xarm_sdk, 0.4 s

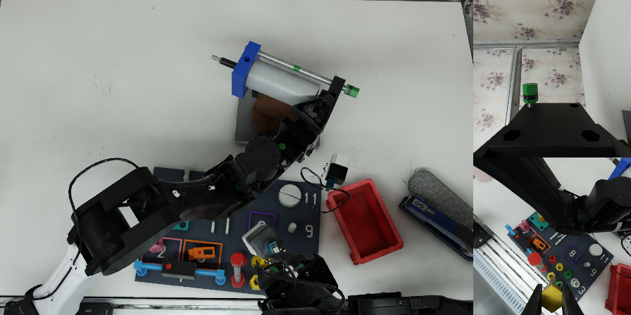R 74 -72 270, 54 45 -71, 64 -77 0, 17. L 374 -188 155, 71 -70 0, 1 1 -100, 79. Camera -23 -23 990, 34 0 -94, 1 -100 1
right.set_servo_cartesian([73.8, -72.1, 270.0, 179.6, -44.7, 40.1])
right.set_gripper_position(158)
left.set_servo_cartesian([373.7, -187.5, 155.0, -89.9, 0.6, -134.7])
left.set_gripper_position(746)

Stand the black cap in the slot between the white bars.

right.set_servo_cartesian([73.8, -72.1, 265.6, 179.8, -44.8, 39.8])
right.set_gripper_position(0)
left.set_gripper_position(357)
